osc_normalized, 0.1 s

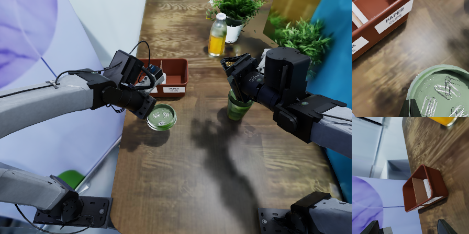R 347 -115 233, 81 47 -35, -13 -44 -89, 62. L 303 110 109, 39 -35 -85, -60 -79 5, 3. Camera -70 -8 644, 53 6 -84, 6 -100 -3

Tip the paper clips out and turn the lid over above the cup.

[0.019, 0.052, -0.022, 0.063, -0.001, 0.006, -0.34, 0.082, -0.016, 0.026, -0.002, 0.012, 0.016, 0.98]
